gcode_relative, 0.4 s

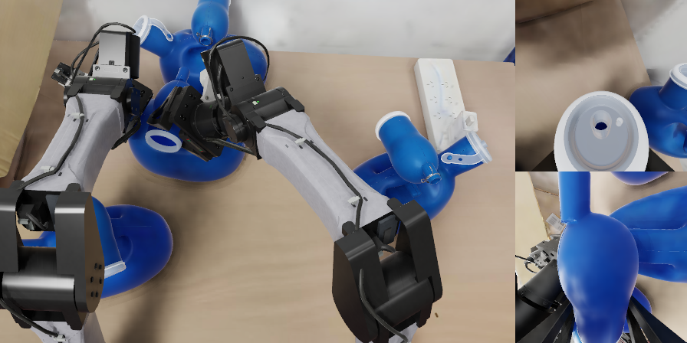R 403 133 177, 24 72 -66, -16 -64 -75, 61. L 479 230 114, 50 19 -85, 81 -46 37, 51. Camera -16 14 853, 46 -3 -89, 2 -100 5

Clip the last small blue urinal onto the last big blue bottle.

T1 G91 G1 X11.1 Y-1.6 Z-0.4 A0.0 B0.0 C0.0 S20.6
T2 G91 G1 X0.0 Y0.0 Z0.0 A0.0 B0.0 C0.0 S10.6
